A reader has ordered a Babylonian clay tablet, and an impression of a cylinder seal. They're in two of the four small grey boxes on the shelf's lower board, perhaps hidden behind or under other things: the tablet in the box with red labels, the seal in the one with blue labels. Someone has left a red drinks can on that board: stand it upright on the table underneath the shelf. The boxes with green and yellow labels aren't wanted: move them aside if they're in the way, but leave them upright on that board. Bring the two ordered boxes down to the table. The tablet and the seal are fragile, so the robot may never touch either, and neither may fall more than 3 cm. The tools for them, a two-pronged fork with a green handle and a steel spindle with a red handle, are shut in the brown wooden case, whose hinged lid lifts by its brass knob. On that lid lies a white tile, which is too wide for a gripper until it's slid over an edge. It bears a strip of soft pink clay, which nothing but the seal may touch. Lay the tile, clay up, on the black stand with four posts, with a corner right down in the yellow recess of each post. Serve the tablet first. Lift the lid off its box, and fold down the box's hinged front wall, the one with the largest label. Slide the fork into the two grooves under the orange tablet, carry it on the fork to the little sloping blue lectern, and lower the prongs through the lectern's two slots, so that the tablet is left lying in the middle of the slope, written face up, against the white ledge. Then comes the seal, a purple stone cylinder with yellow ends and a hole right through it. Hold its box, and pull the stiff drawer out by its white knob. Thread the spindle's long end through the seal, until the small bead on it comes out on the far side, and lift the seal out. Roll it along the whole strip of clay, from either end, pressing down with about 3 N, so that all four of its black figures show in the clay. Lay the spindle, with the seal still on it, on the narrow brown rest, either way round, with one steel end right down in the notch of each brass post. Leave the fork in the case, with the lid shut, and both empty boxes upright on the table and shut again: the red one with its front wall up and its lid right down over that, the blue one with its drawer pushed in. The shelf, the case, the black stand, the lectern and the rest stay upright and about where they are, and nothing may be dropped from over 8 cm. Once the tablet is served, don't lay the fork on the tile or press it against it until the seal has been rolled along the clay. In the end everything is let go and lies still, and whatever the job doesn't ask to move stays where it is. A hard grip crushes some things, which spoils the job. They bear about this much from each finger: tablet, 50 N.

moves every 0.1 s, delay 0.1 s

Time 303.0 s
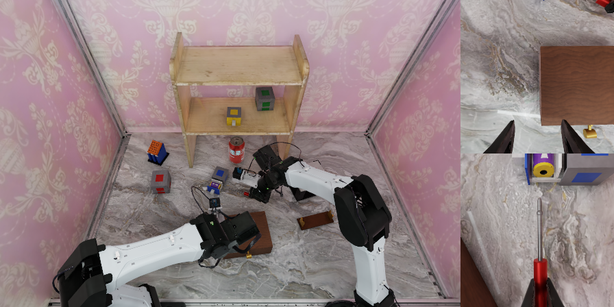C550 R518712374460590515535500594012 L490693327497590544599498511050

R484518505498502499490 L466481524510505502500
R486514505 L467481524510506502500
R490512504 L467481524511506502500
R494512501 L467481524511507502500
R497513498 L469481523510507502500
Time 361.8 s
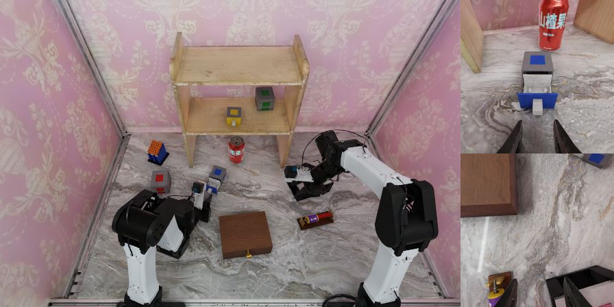C550 R552695370443582500496497600049 L478714376534534588593499464033

R453489533504510513500
R453488535504510513500
R453487535505510513500
R452486536505510513500
R451486535506510514500
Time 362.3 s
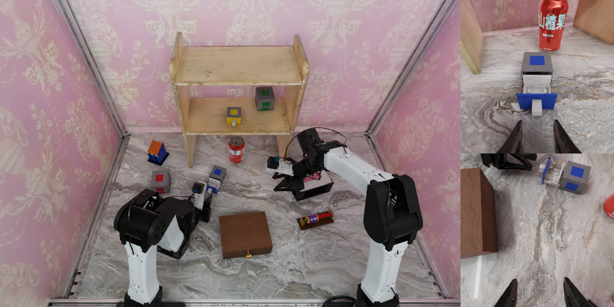C550 R536695378435576505507499600049 L478714376534533588593499464033

R452486536506510514500
R452487536506510514500
R451486537506510514500
R451486537507510514500
R451486537507510515500
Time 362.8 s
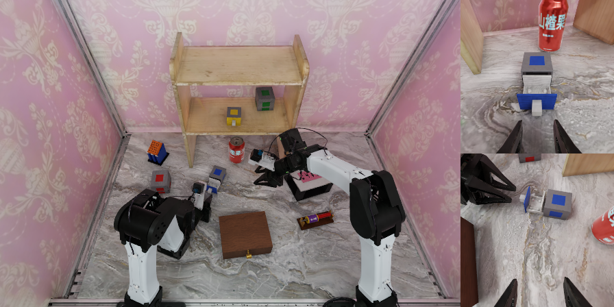C550 R520697386428568513518501598049 L478714376534533588593500464033

R451486537507510515500
R453486538508510514500
R466484532508508511500
R471487529508508509500
R474489527507508508500
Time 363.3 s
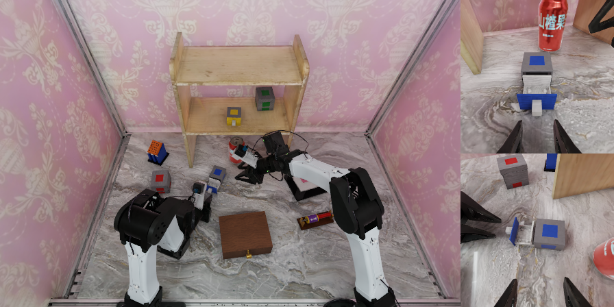C550 R506700392422560518525504597049 L478714376534533588593500464033

R474492527507508508500
R474494524507507507500
R478493521507507506500
R481488522508506506500
R483484522509506506500
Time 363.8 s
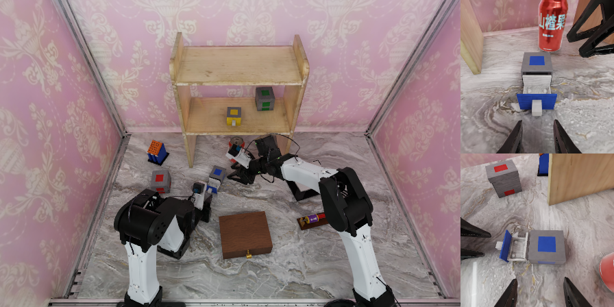C550 R500704395421557521530507595049 L478714376534533588593500464033

R484483522509505506500
R484485521509505505500
R484486520508504505500
R484487519508504505500
R487487517508504505500
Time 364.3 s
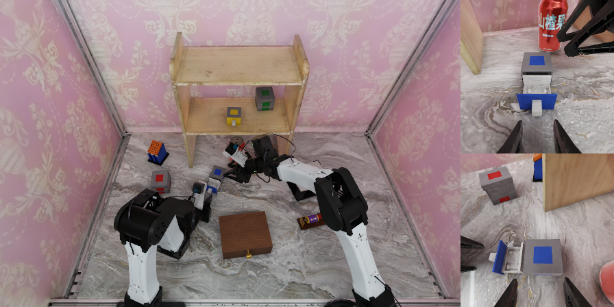C550 R497704398420555524533507594049 L478714376534533588593500464033

R490486515508504504500
R491484515509503504500
R492485514509503503500
R492485514508502503500
R492486513508502503500
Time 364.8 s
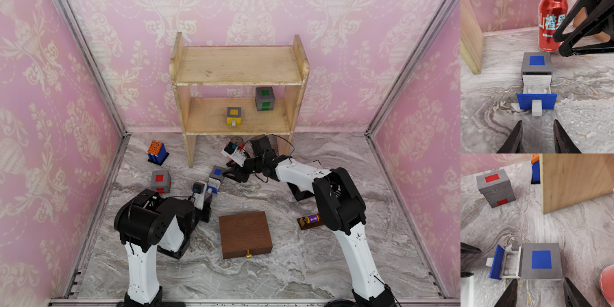C550 R495704399420554525534507594049 L478714376534533588593500464033

R493487511507502503500
R495490508506501502500
R498494505503501501500
R499497503
hold
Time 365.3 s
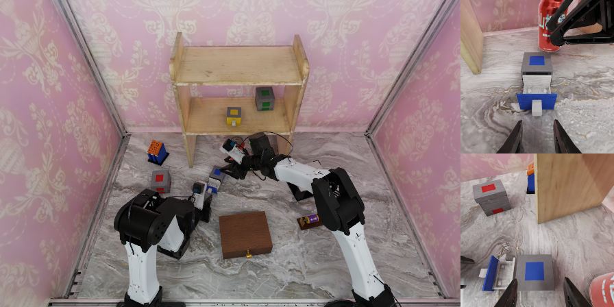C550 R494701401419550530536502593049 L478714376534533588593500464033

hold
hold
hold
hold
hold
R501500500500500500460 L501504503
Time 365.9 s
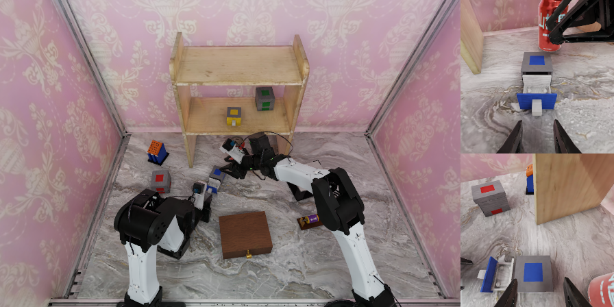C550 R494701402419550530536502593049 L478714376534533588593500464033

R501500499500500500460 L502507506
R496506501500500500475 L503507511
R490513502 L505500516
R487519503 L506493518504501498500
R485522503 L506493517503501498500
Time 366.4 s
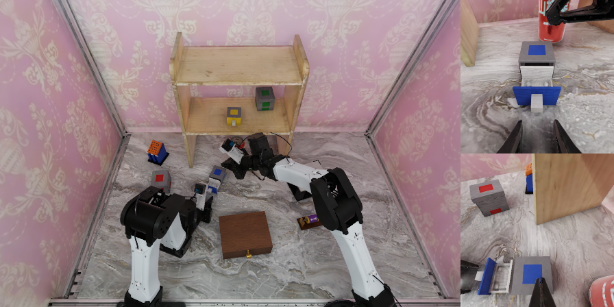C550 R492704402419551530536502593002 L479719379534536587593500464033

R489519502 L503494512
R493514503 L502496508
R499512501500501500500 L501498504
R503514499498502498500 L501498504
R506520495495502496500 L501497504
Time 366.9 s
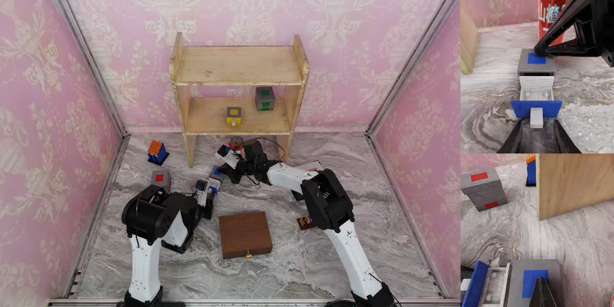C550 R489710402419551529536502593002 L480718381534535587593500464033

R508524493494502495500 L501496504
R509527492493502494500 L501497503
R509528492493502494500 L500498502
R510531490493502493500 L500499502
R511534489492502493500
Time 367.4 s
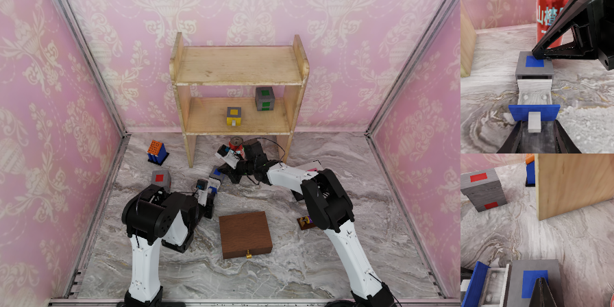C550 R489710402419551530536503593002 L481717381535534587593499463033

R512536489491502492500
R512539487490502492500
R513542486489502491500
R513541486489502491500
R513541486489502491500
R513541486489502491500
R513541486489502491500
R513541486489502491500
R513540486490502491500
R513540486490501491500
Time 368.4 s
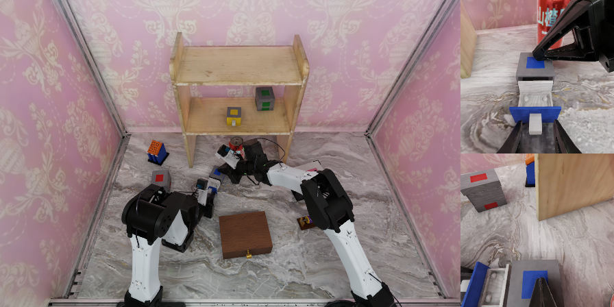C550 R489710403419550530536503593002 L481717382535534587593499463033

R513539486489502491500
R512538487489502491500
R513539486489502491500
R513538486489501491500 L501500503
R513539486489501491500 L502500507
R513538486489501491500 L503499510
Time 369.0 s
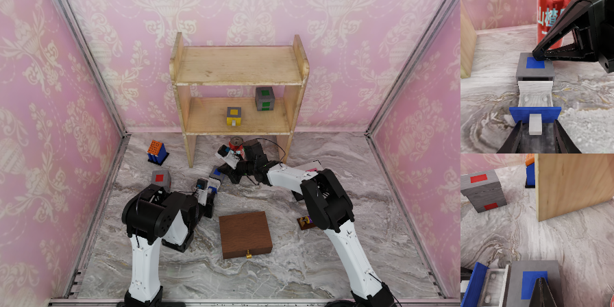C550 R489710403419550530536502593002 L481717382535534587593499463033

R513538486489502491500 L503500512
R513538486489501491500 L504500512
R513538486489501491500 L504500514
R513538486489501491500 L504500514
R513538486489501491500 L504500514
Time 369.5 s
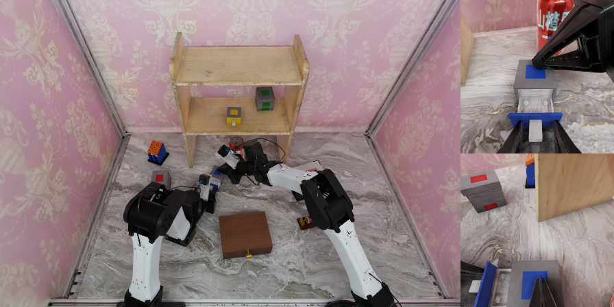C550 R489710403419550530536502593002 L483717387535534587593499463033

R513539486489501491500 L502500510
R513538486489501491500 L502500509
R513538486489501491500 L501500508
R513538486489502491500 L502500509
R513539486489502491500 L502500510
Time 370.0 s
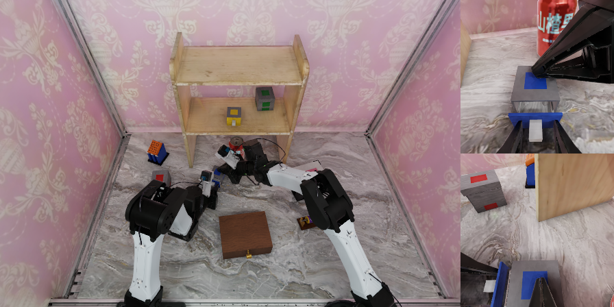C550 R489710403419549530536502593002 L484717391535534587593499463033

R513538486489501491500 L502500510
R513538486489501490500 L502500509
R513538486489501490500 L501500506
R513538486489502490500 L500500504
R513538486488502490500 L499500502
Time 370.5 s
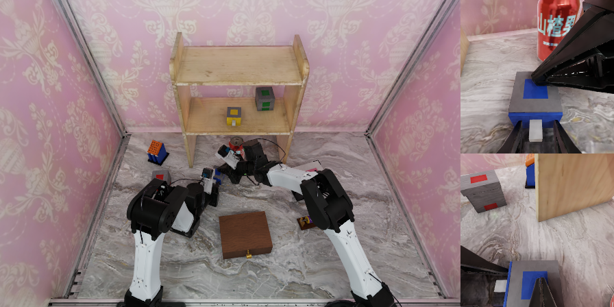C550 R489710403418549531536502593002 L485717393535534587593499463033

R513538486488502490500 L499499502
R513538486489501490500 L499499502
R513538486489501490500 L500499502
R513539486488501490500 L500499502
R513538486488501490500 L500498501
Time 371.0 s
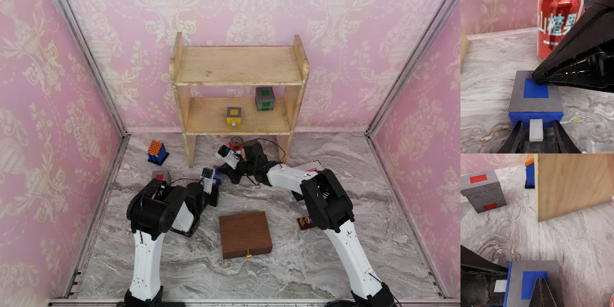C550 R489710403419549531536502593002 L485718393535534587593499463033

R513538486488501491500
R512539485488501491500
R512538485488501491500
R513539485488501490500 L498495494502499500500
R513538485488501490500 L496491488
R512539485488501491500 L491487479
R512538485488501491500 L487482472501499500500
R508527490491501493500 L480468471500497500500
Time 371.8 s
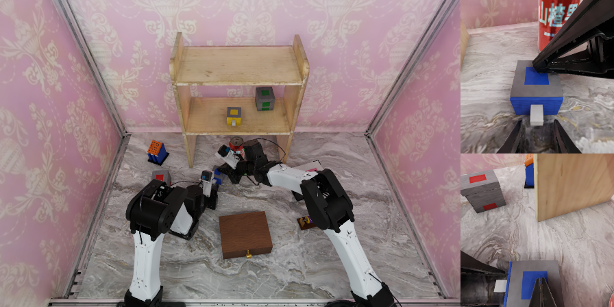C550 R489710403419549531536501593002 L483719389535537586593499463033

R504516495494501495500 L473460473498495500500
R503511497496500496500 L469461474494493501500
R501506499497500497500 L468471473490492502500
R499502500498500498500 L470485471486493503500
R498498502500500499500 L469495468483493503500
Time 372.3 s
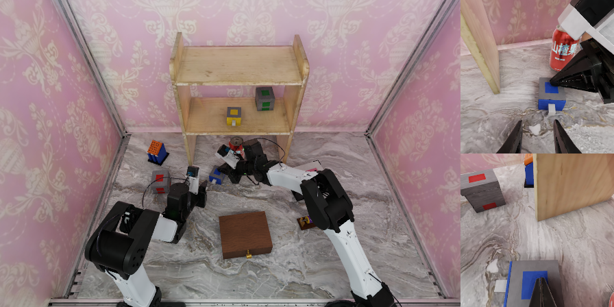C550 R489710403419551531537502593002 L472698382528535589596499471033

R497494503501499500500 L468498466481493503500
R496490504502499501500 L469498466482493503500
R495486505503499502500 L470494467483493502500
R494481506505499503500 L471490469483493502500
R493477506506499504500 L472487471484493501500
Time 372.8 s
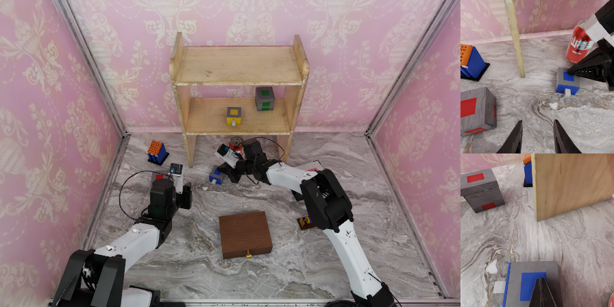C550 R489710403420551530537503593002 L459690373517549586598499482033

R498472503505499503500 L473486470485494501500
R503467501504499503500 L473487468484494501500
R506463498503499502500 L475488467484495501500
R518460493502503501500 L476486467485495502500
R530458487501506501500 L477485467485496502500
